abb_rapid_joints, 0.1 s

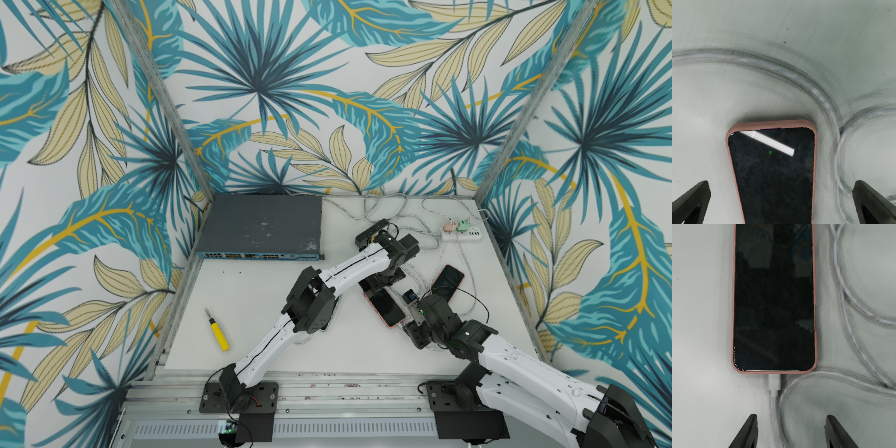R joints 38 49 20 -30 4 4, 179 -183 51, 44 26 -86, 52 -85 1, 42. L joints -54 144 136 -78 -5 -83, 304 -96 57, 9 -1 -100, 49 -87 5, 93. Camera -106 59 897, 62 -2 -78, -1 -100 1
T_ROB_R: MoveAbsJ [37.5,48.9,20.3,-29.8,4.4,4.4], vmax, fine, tool0;
T_ROB_R: g_MoveTo 42.5;
T_ROB_L: MoveAbsJ [-54.2,144.4,136.5,-78.0,-4.6,-83.4], vmax, fine, tool0;
T_ROB_L: g_MoveTo 93.2;

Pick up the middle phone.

T_ROB_R: MoveAbsJ [39.0,49.7,21.7,-31.0,5.1,6.3], vmax, fine, tool0;
T_ROB_R: g_MoveTo 41.3;
T_ROB_L: MoveAbsJ [-54.8,148.4,143.0,-84.9,-2.2,-85.5], vmax, fine, tool0;
